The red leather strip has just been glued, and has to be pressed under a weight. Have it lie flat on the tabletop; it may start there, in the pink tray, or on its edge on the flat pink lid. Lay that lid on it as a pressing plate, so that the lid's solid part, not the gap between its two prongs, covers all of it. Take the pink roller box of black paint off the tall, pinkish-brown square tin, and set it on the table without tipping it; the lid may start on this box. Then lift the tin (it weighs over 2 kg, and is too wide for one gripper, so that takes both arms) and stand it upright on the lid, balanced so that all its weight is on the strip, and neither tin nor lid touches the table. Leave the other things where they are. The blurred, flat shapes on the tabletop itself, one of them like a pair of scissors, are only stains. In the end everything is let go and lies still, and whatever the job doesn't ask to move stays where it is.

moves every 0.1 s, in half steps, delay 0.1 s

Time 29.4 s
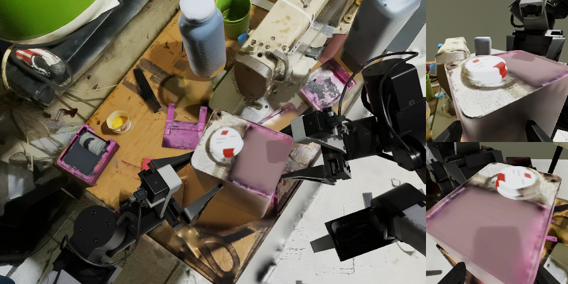C572 R516663293409539490490503599065 L489663287582504557557501418065

R484458482509484523500 L523458493513510490500
R484458482509484523500 L523458493513510490500
R484458482509484523500 L523458493513510490500
R484458484511488521500 L524458499513516490500
R484458488511492521500 L525460505513520490500
R485458492513500523500 L526462513513528492500
R485456496515506522500 L529464519513532492500
R484454500517508522507 L531466522513538494500
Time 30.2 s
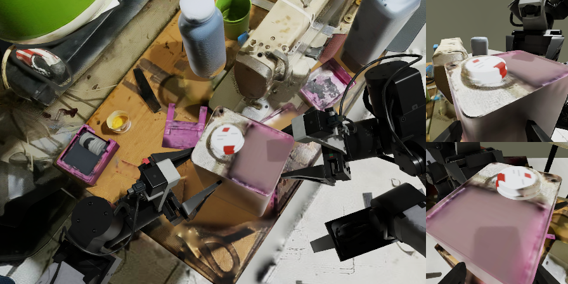C572 R517663294408539494495504600065 L489663289585504552552501415064

R482454502517510520500 L531468522511538495500
R478450505519510522500 L531470522511538495500
R477446507521512524500 L531474520512538496500
R475442509521512525500 L533476522512538496500
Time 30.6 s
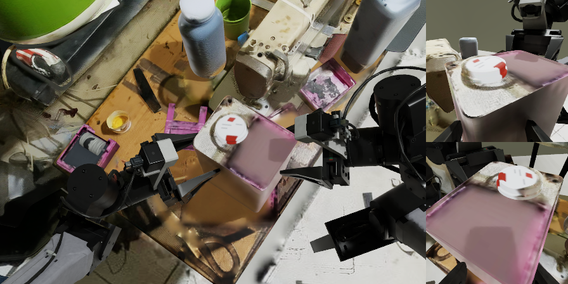C572 R517663295409540507509502600064 L489663294592504538538500408064

R475440513521514525500 L535478522512538496500
R474436515520516528507 L537480519510538497500
R472432518522516527500 L539482519510538497500
R474434517520518528500 L538484515508534497500
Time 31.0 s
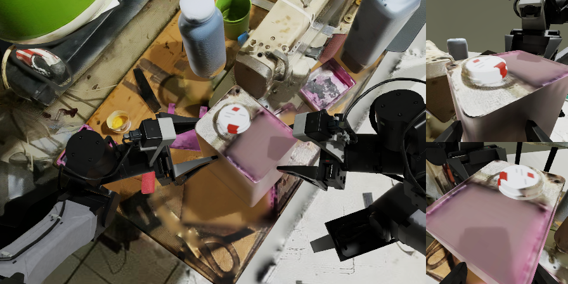C572 R517663297411541521523501597063 L489663301598504522522500402064

R474436517518518528500 L538488511508530497500
R477446511517514526500 L533492502504520498500
R481454508515510522500 L528494494502512498500
R485460506513508521500 L525498491502506498500
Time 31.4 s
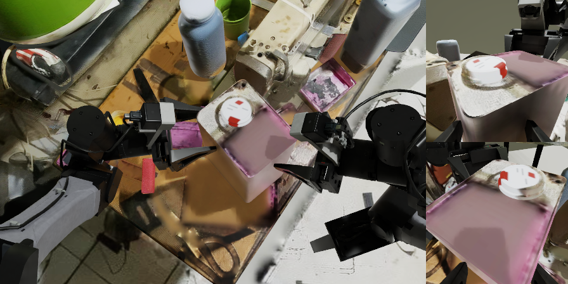C572 R517663297414542528531501595062 L489663304599503513513500401063

R487464506510506519500 L523500491500504500507
R487466508510506519507 L523500489
R489472505510504515500 L521504489
R491476505508506513500 L519506490498502500500
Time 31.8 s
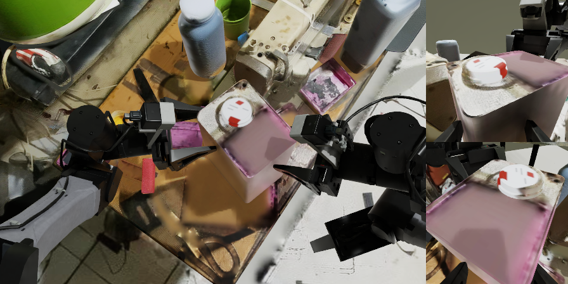C572 R517663297415542531534501594061 L489663304599503513513500401063

R492482503507506511500 L517508490496500501500
R492482503507504511500 L517508490
R493482505507502511500 L517508490
R491482505506502513500 L517508490
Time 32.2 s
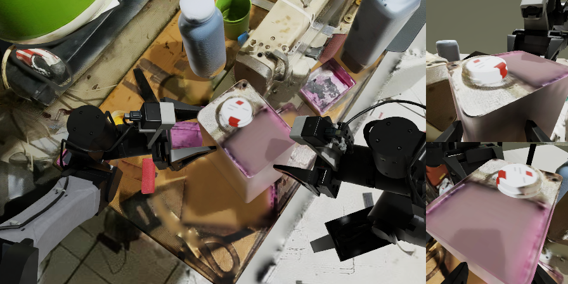C572 R517663297415542533536500593061 L489663304599503513513500401063

R491482505506500513500 L517508490
R490482503506500513500 L515508490
R490482503505500511500 L515508490
R490482503505500511500 L515508490
R491482505505500511500 L517508490
R491482505505500511500 L517508490
R490480503505500511500 L517508490
R492482503505504511514 L513508492496502501514
R494484501505506509506 L511508493
R500484502507514509515 L500508498496504501511
